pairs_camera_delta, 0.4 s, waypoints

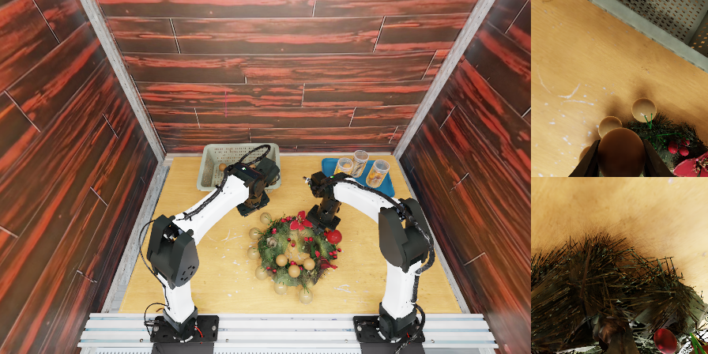R 189 202 902, -15 76 64, 79 47 -38, 0. L -51 102 853, -8 36 93, 86 -44 25, 37. Camera 892, -1 -64 -77

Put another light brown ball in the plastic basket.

R: position x=+5 y=+18 z=+23 rotation rx=-0.5 ry=+1.1 rz=-1.6 grip=+1 | L: position x=-64 y=-118 z=+103 rotation rx=+14.0 ry=+3.7 rz=+8.9 grip=-6
